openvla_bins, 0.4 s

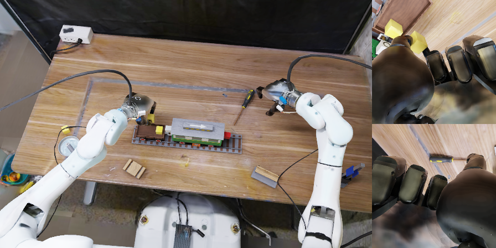R 297 -69 1096, -20 39 90, 25 91 -34, 58, tips 30 -124 247, 32 -196 248, 32 -137 144, 51 -142 133, 63 -144 118. L -135 -25 1136, 9 41 91, 7 -91 40, 22, tips -40 149 233, -41 182 234, -17 148 143, 1 156 132, 19 161 122. Camera 1135, 0 -44 -90

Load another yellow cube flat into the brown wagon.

128 128 128 128 128 128 162 128 128 128 128 128 128 128 128 128 128 128 128 128 128 128 124 145 135 128 130 131 34 128 128 128 128 128 128 128 128 128 128 128 128 128 128 128
